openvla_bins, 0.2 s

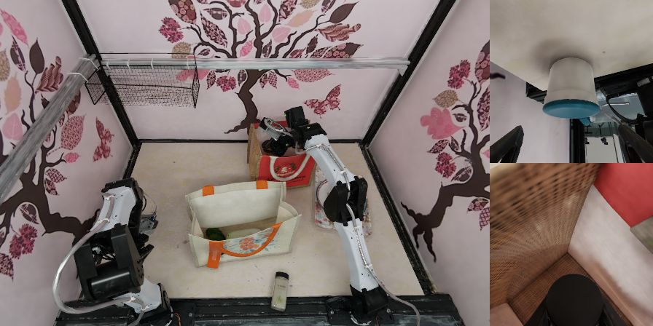R 98 -70 1006, -55 14 82, 52 -71 47, 43. L -368 291 759, -26 90 35, 89 36 -27, 95. Camera 896, 2 -64 -77

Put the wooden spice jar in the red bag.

127 138 139 124 122 124 84 128 128 128 128 128 128 254
